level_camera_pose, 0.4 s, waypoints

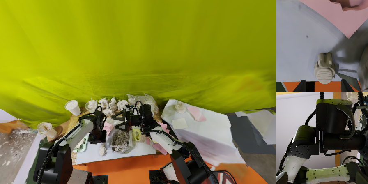R -131 600 296, -100 4 -9, 5 99 -11, 91. L -254 798 251, 1 99 -14, 99 1 10, 48. Camera 862, -1 76 65, 100 1 0
R467650324400504491505599489091 L436699313501599486599501510048

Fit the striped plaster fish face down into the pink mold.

R467650324400504491505599489092 L437707315502599487600499510049
